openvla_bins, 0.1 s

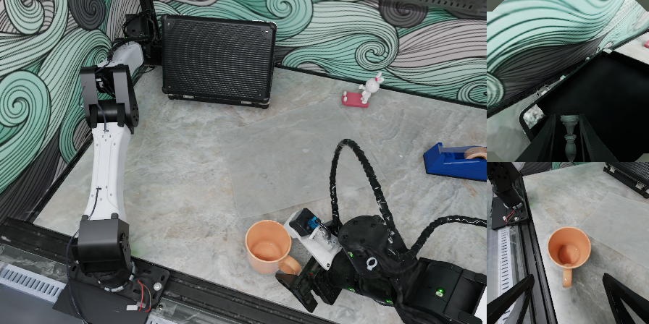R 99 168 599, -58 3 81, 62 -64 46, 96. L -164 -319 1048, 74 -12 67, 57 64 -52, 35. Camera 703, 0 -59 -81

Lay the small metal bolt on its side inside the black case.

128 128 128 128 128 128 255 121 125 124 132 128 119 97
